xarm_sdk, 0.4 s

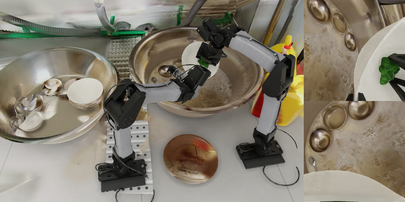R 382 -133 254, 52 -4 -85, -48 -84 -26, 53. L 301 -49 231, 86 -31 -41, 21 -52 83, 6. Camera -436 254 944, 65 -11 -75, -16 -99 0
right.set_servo_cartesian([381.6, -133.5, 254.0, -163.2, -27.0, -37.7])
right.set_gripper_position(486)
left.set_servo_cartesian([300.5, -48.5, 231.1, 116.1, -22.3, 59.8])
left.set_gripper_position(58)

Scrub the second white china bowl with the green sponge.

right.set_servo_cartesian([340.3, -121.5, 215.1, -167.6, -20.3, -34.4])
right.set_gripper_position(459)
left.set_servo_cartesian([308.4, -39.4, 235.7, 114.3, -21.7, 63.8])
left.set_gripper_position(0)
